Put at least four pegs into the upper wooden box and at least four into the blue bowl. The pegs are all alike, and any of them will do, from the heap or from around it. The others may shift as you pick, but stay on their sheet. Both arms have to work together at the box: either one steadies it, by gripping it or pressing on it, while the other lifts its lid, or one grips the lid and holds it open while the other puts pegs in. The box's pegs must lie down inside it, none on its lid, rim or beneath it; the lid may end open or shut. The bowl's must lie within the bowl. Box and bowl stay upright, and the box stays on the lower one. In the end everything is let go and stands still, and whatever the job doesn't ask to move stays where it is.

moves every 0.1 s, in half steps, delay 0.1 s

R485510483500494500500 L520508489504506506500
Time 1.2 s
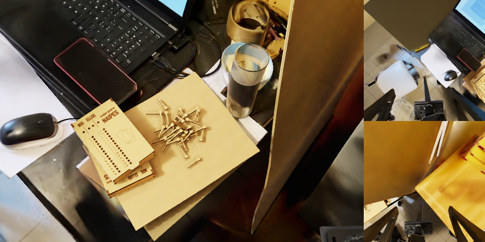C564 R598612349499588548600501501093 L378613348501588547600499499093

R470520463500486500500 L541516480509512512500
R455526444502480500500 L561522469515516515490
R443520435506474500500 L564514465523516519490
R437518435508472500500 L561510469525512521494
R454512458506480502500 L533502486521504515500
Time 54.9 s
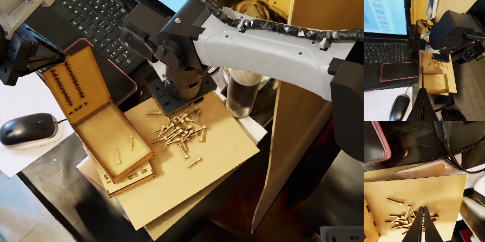C564 R500674342494600506585502552006 L457631341565569530561476425002

R504514496498500496495
R504514496498500496495
R504492498502500500507
R502470498504500506500
R498440500509500512500
R496410502513500519500
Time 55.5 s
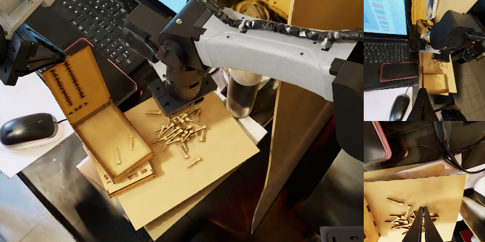C564 R500674342494600506585502552006 L457631341565569530561476425002

R496412502513500517500
R494418502511500516500
R496438502509500512500
R496454500506500508500
R496456498504500508500
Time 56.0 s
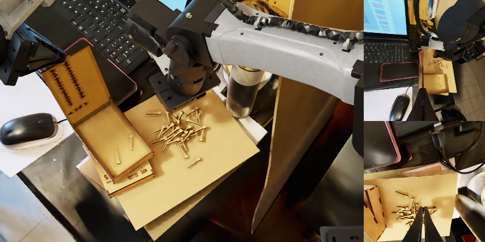C564 R499669342489599510585504552006 L457631341565569530561476425002

R496456498504500508500
R498458500504500508500
R496464500504500508500
R496476500
R496490500
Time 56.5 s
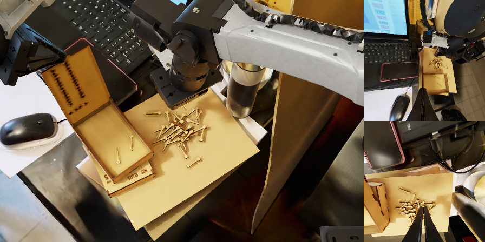C564 R499664342486598512585505552006 L457631341565569530561476424002

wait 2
R498504500
R498504500
R498504500
R498504500
R498504500
R498504500
R500504500
R500504500
R485490485496508506500
R471476469493516512500
R454466450491524518500
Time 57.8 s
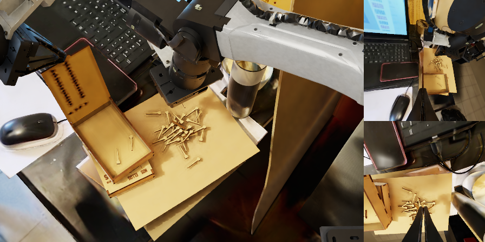C564 R499662342485598513586506551006 L457631341565569530561476424002

R443462435489530523500
R451466438489526521500
R449468440491528520500
R443468443493528522500
R435470437495528524500
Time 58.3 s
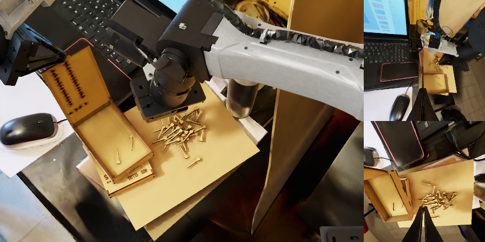C564 R489659332478597509591517538006 L457631341565569530561476424002

R429478431493528526500
R429486433493530526500
R446490455495526522500
R463512470497520516500
R477536481498514510500
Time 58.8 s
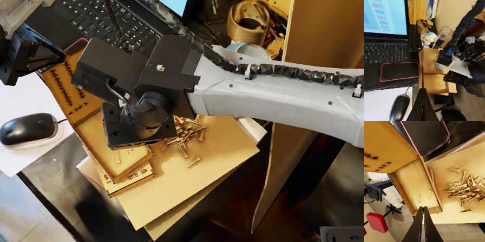C564 R478657320469594510592528526006 L457631341565569530561476424002

R490548490500510504500
R494548492500506502500
R492532498502504504519
R496524500502502502519
R498518500502502500512
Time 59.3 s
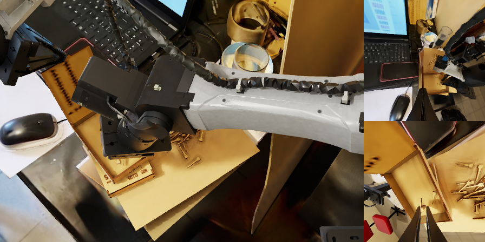C564 R475663318465593510593532520018 L457631341565569530561476424002

R500514498
R502516498
R504516498
R504484498504500506500
R504448498507500512500
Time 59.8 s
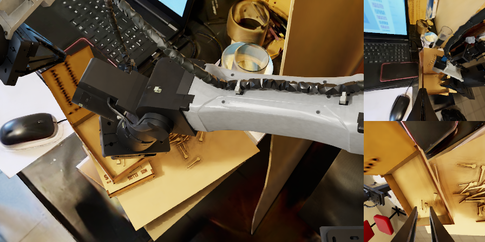C564 R475664318465593510592533519024 L457631341565569530561476424002

R520428499508494510500
R536414498510486506500
R562442497508478490500
R584478496505470474500
R596506495502466462500
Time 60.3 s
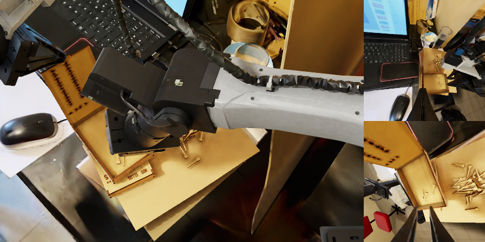C564 R477655316461591512590536524024 L457631341565569530561476424002

R606516497502466458500
R608514495502464458500
R604508495502466460500
R582500498502472468500
R568504503503478474500
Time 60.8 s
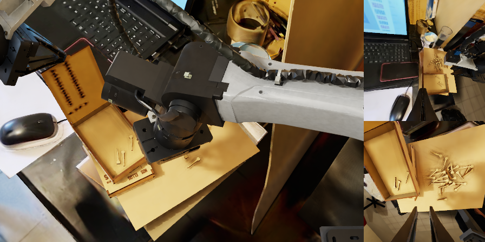C564 R494660315483598506589513544024 L457631341565569530561476424002

R556510505501480478500
R550514506501484480500
R542510508501486484500
R532512508501490488495
R522512509502494490495
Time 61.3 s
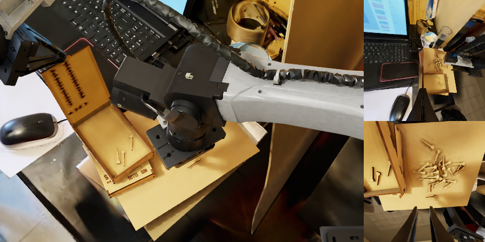C564 R500663315492600505585504553023 L457631341565569530561476424002

R516512509502498494500
R513514511
R511520512
R509516512
R508510510
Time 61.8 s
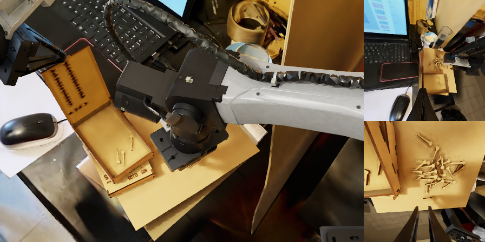C564 R502665315494600506584502554019 L457631341565569530561476424002

R510510508
R512508507498498494500
R512508507498498494500
R512508507498500494500
R510508504498500494500
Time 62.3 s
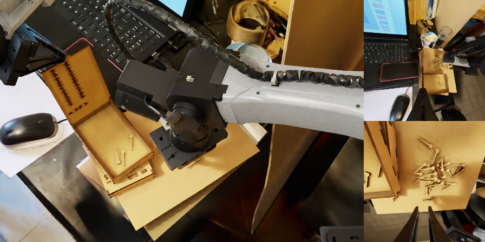C564 R501665316493600506584502555019 L457631341565569530561476424002

R506506502
R506504500
R504500500
hold
hold
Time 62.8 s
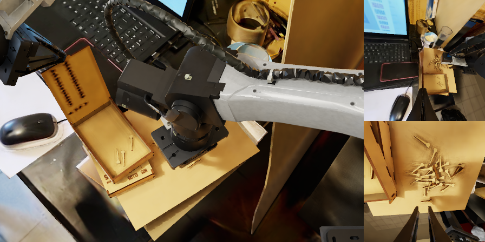C564 R502666317495600505584501555019 L457631341565569530561476424002

hold
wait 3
R496506504
R496514508
R494520510
R494526510
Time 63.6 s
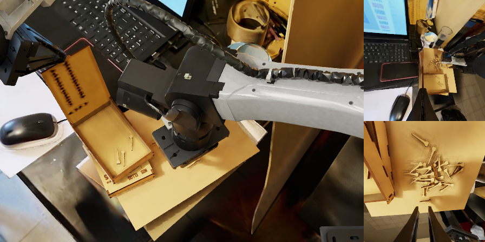C564 R503667317496600505584500554019 L457631341565569530561476424002

R496530504
R498532502
R498532500
R496532500
R496532500
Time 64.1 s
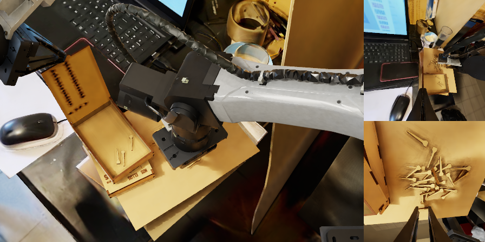C564 R503671318497600505584500554019 L457631341565569530561476424002

R496532500
R498524500
R498516500
R500512498500500500495
R500512498500500500495
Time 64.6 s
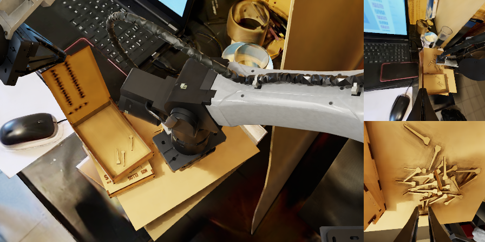C564 R502674318496600505584501554018 L457631341565569530561476424002

R502512498500500500494
R502512498
R504512498
R506512500
R504512500
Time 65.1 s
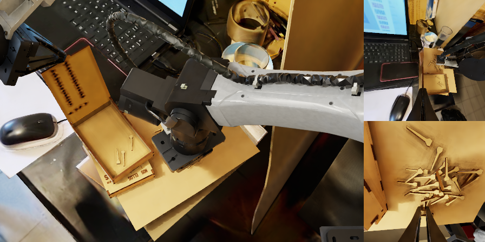C564 R502674318495600505584501554012 L457631341565569530561476424002

R504512500
R504512500502500498495
R504512500502500498495
R506512500500500498495
R506512498500500496495
R506512498500500496495
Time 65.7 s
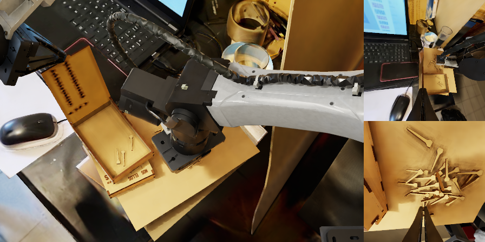C564 R502674318495600505584502554006 L457631341565569530561476424002

R506512498500500496495
R504490500502500504507
R502468500506500510500
R498438502509500518500
R492408504513500525500
R488412505511500523500
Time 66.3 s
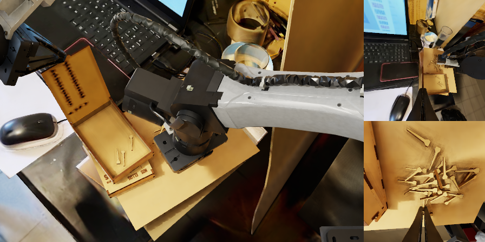C564 R502673318492599507584503554006 L457631341565569530561476424002

R490432504509500520500
R494460500504500510500
R496472500502500506500
R498474500502500506500
R496472500502500506500
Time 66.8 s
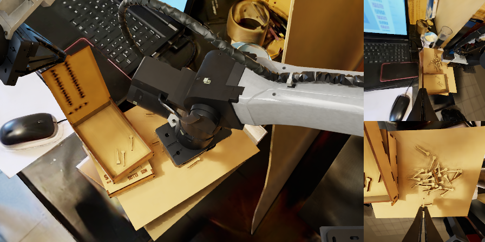C564 R502666319486598510584507555006 L457631341565569530561476424002

R494474500502500506500
R494474500502500506500
R492478502502500506500
R494486502
R496494500
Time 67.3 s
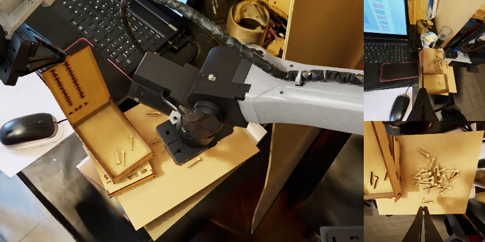C564 R501663319484598511583508555006 L457631341565569530561476424002

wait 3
R486490499504496510500
R474476497507492518500
R454466496512490531500
R439462491514486539500
R421476482514482541500
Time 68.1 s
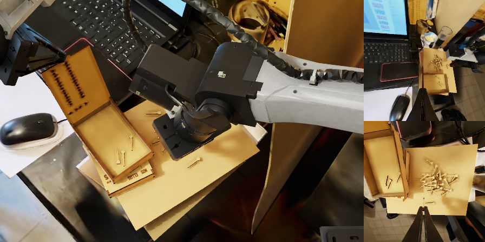C564 R498658319474595515582514556006 L457631341565569530561476424002

R405488480514480543500
R423500484508484532500
R433510487507486530500
R437520487507486530500
R445544485505488522500
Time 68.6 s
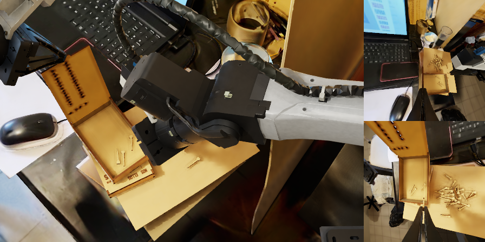C564 R486655318454587520573525563006 L457631341565569530561476424002

R451554484503490516500
R459554490501492512500
R472562491498494506500
R484554491498494502519
R487540489498494502519
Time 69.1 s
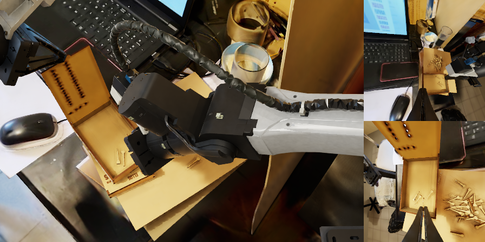C564 R481661317447582521570528566009 L457631341565569530561476424002

R487530489498494502511
R489530488498494500500
R493530486496494498500
R495532486496494498500
R497498486500494506500
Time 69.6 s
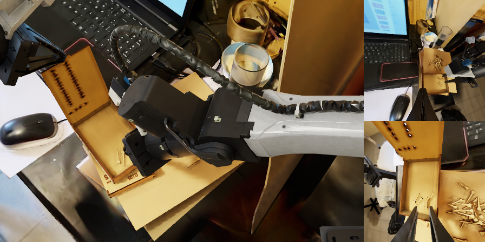C564 R479661318445581521569529566024 L457631341565569530561476424002

R498456492503496514500
R522430495509492514500
R548418496513488511500
R560426497514486509500
R574452498514484499500
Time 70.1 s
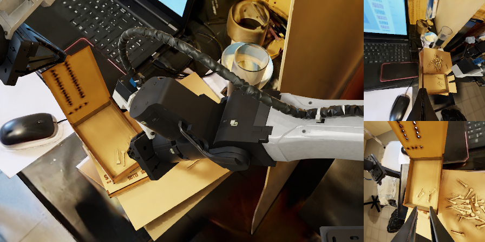C564 R481658315442579520565531570024 L457631341565569530561476424002

R586480502514484489500
R598494501513482483500
R604494499513482481500
R604490497513480483500
R602490497513480483500
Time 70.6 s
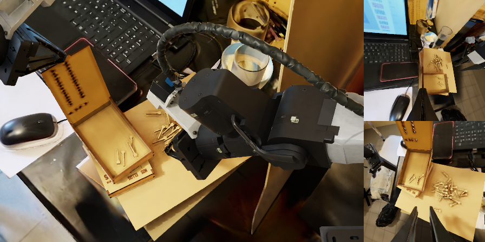C564 R498653315443579521557520579024 L457631341565569530561476424002

R602494495513478481500
R596498495513480481500
R588500494511480483500
R576500492509484486500
R554500493506488490500
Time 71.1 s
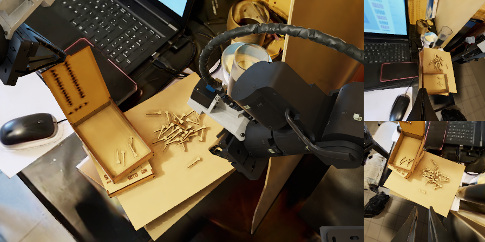C564 R515652315447582522549508587024 L457631341565569530561476424002

R544500492504490490500
R542500494502492492500
R542500496502494494500
R538498496502494494500
R534496494502494496500
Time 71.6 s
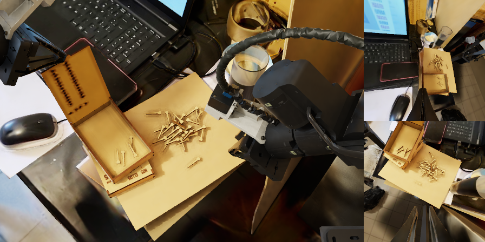C564 R522652315450584522545503589024 L457631341565569530561476424002

R530498495502496496500
R532498494500496496500
R530498497
R524498497
R518498495
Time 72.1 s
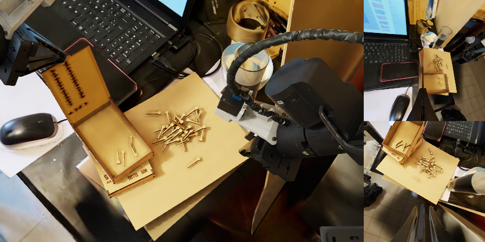C564 R525652315451585522542500591024 L457631341565569530561476424003

R514498493
R514496495
R512496495
R510496498
R506500498
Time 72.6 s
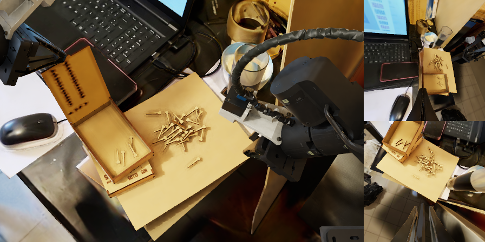C564 R527652314451585521542501591024 L457631341565569530561476424003

hold
hold
hold
hold
hold
R516488497502504498500 L500500500500500500514
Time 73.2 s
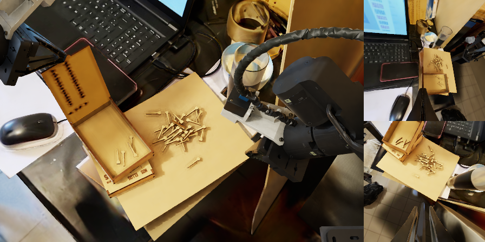C564 R527652314452585521542501591024 L457631341565569530561476424003

R534476494502506498500 L500500500500500500509
R554462491500510496500 L506512494508500506505
R564454491500514496500 L511524485515500511500
R566448491500516494500 L519528475527500521500
R568446489500516494500 L518522467535498528500
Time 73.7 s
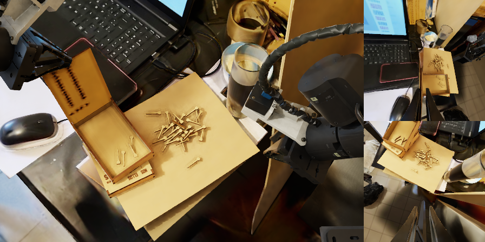C564 R534648312453585522545501589024 L458632341565569532561478423012

R570448489498516492500 L519506471543494530500
R574452488496516492500 L515498477548492532500
R571454487496516492500 L509504482550488534500
R567458485498512492500 L505506486552486536500
R545470486498506492500 L505514488552486538500
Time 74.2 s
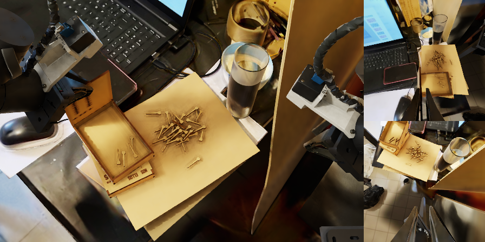C564 R548638311457586527555501583024 L467634329554570546557510418012

R523484489498502494500 L506522492552486540500
R508492492 L506528492552486542500
R502492496 L504528492554486539500
R500490500 L504526492554488539500
R498490502 L502526492556488539500
